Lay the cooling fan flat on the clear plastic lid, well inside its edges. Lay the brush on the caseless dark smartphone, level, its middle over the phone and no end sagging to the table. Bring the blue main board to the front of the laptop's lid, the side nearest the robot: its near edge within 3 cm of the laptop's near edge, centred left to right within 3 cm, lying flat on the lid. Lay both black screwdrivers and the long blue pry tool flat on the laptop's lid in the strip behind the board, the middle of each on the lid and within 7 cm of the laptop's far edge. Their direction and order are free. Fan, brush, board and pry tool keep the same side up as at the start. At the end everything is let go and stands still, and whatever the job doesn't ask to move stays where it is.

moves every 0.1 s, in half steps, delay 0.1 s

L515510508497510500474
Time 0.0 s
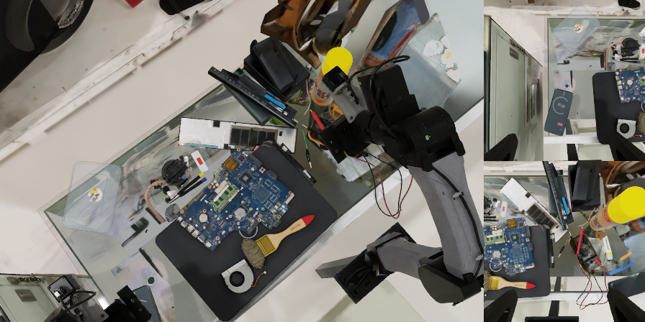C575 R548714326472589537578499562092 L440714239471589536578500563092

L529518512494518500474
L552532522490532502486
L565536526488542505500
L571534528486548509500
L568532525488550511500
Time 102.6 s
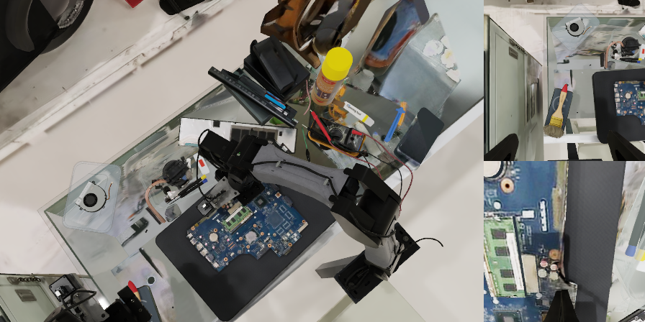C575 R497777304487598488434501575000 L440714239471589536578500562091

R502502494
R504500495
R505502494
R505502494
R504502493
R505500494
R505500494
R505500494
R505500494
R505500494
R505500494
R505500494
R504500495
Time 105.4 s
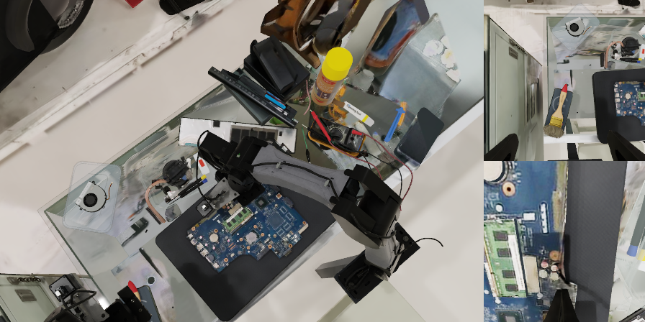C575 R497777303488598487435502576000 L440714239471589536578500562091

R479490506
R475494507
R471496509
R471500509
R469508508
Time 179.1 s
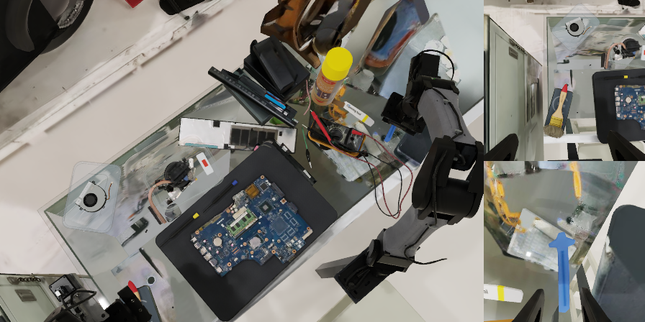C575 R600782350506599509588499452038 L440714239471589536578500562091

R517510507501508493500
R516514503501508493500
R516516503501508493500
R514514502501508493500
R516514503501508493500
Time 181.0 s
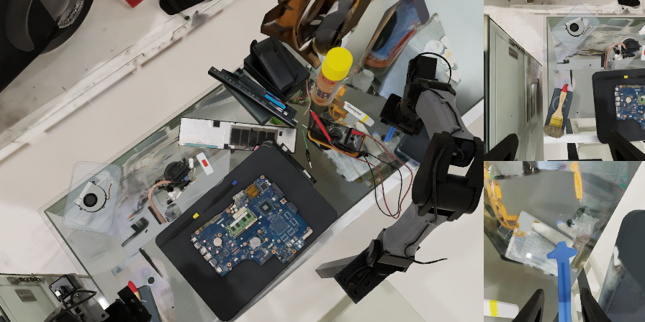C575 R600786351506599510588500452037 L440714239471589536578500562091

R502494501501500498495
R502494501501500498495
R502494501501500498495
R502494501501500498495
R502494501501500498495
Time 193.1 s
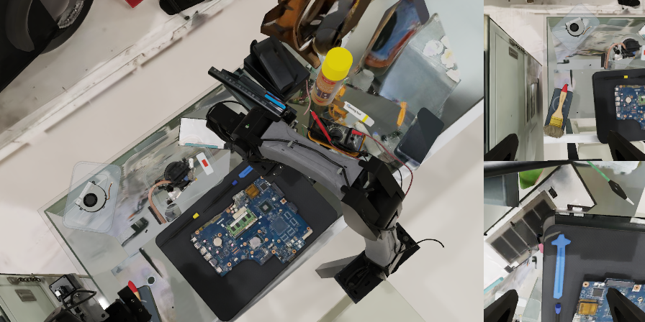C575 R512764323510599513576501435091 L440714239471589536578500562091

R558410503515442498500
R561418503514442496500
R560418505517442496500
R557418505515440498500
R555416504517440499500
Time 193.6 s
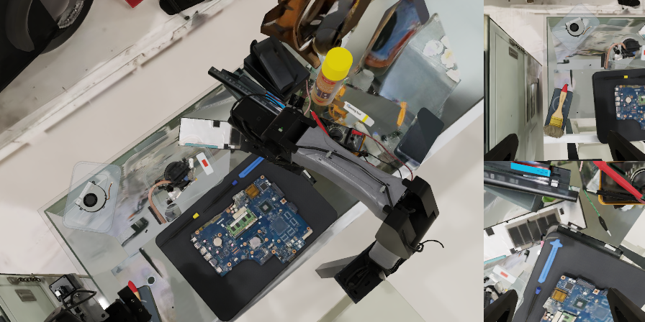C575 R521751324504597523593505463092 L440714239471589536578500562091

R555418504518440497500
R554420502518440497500
R552420501518440497500
R552420501517440499500
R549420498517438499500
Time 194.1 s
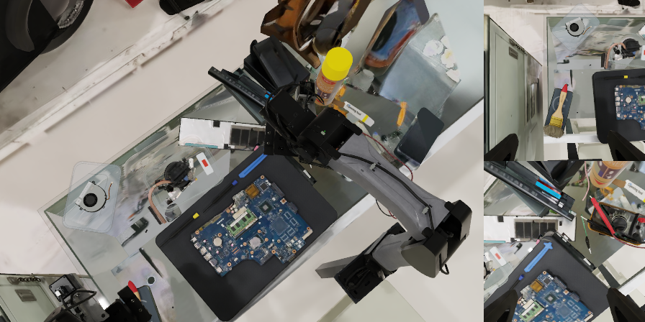C575 R530738326497595532600505495092 L440714239471589536578500562091

R544420496516436500500
R538416493516434503500
R535410493517434507500
R532402494520434510500
R529400491522432511500
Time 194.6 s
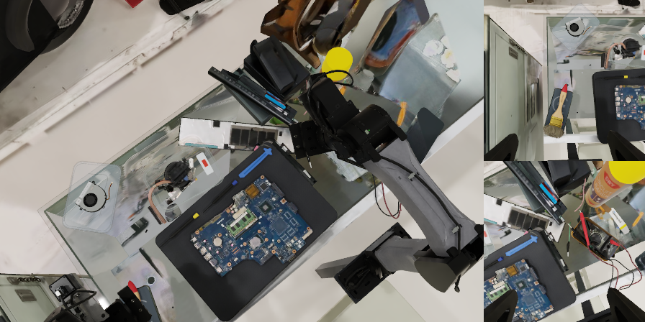C575 R541729327491594534596500527092 L440714239471589536578500562091

R528402490522432511500
R521414489519438512500
R512422486518444510500
R499438483515458510500
R490450484514470512500
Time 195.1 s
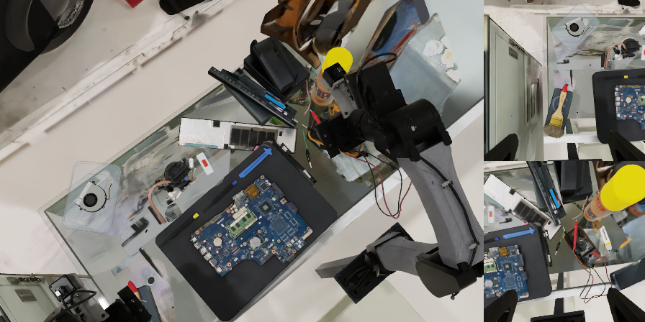C575 R549718328480592535585498553092 L440714239471589536578500562091

R486462485511480512500
R488464489512486513500
R490462494512490513500
R490462494512492513500
R490462494512492513500
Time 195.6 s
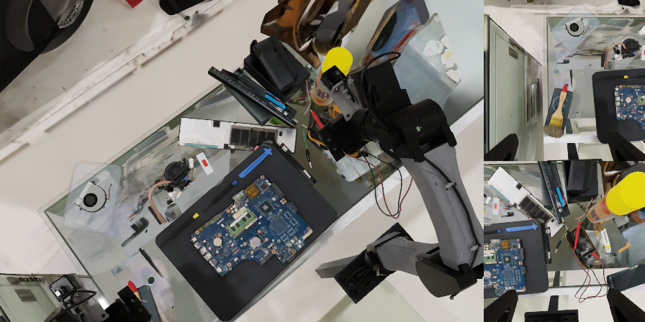C575 R549717327478592533581497559092 L440714239471589536578500562091

R490462494512492513500
R490462494512492513500
R490462494512492513500
R488462495512492513500
R491464495512494513500
R494470498509496511500
R497478500508498509500
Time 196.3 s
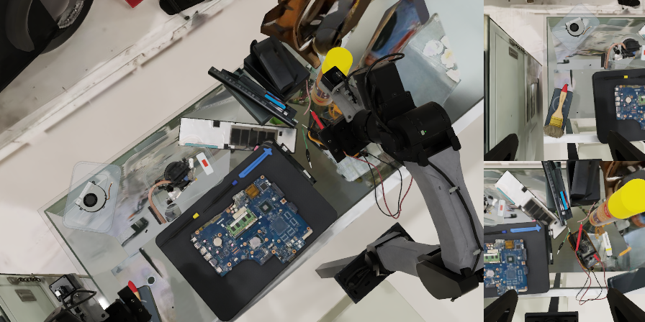C575 R548715326475590535579499561092 L440714239471589536578500562091

R496482502506498508500
R496484502506498505500
R496484502506498505500
R496484502506498505500
R496484502506498505500
R496484502506498505500
R496484502506498505500
R496486502506500505500
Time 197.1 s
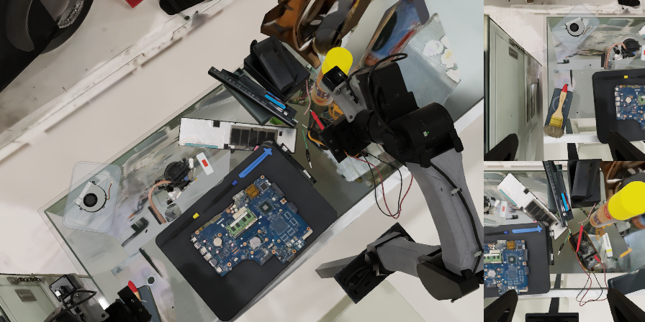C575 R548714326474590535579499562092 L440714239471589536578500562091

R499488502506500505500
R499492502
R499494504
R498496506
R496498507
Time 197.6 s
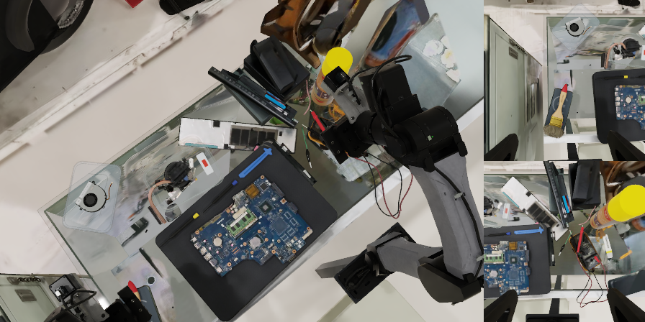C575 R548713325472589536578499562092 L440714239471589536578500562091

R496498507
R496498507
R496498507
R496498507
R496498507
R498498506
R499500504
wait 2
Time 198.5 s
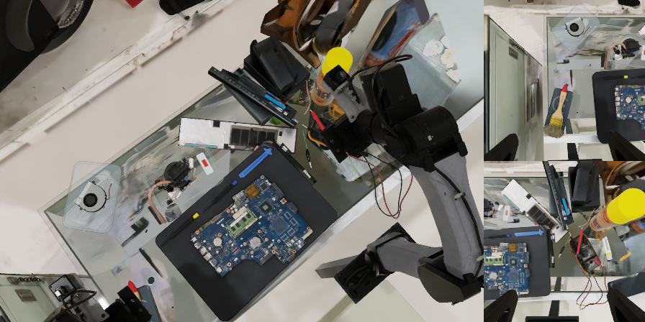C575 R548712326471588537578499562092 L440714239471589536578500562091

hold
hold
hold
hold
hold
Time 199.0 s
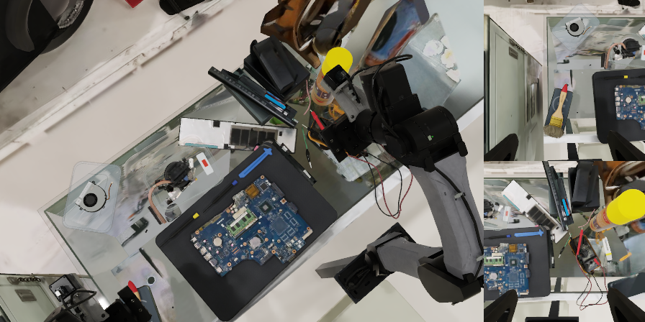C575 R548712326471588537578499562092 L440714239471589536578500562091

done
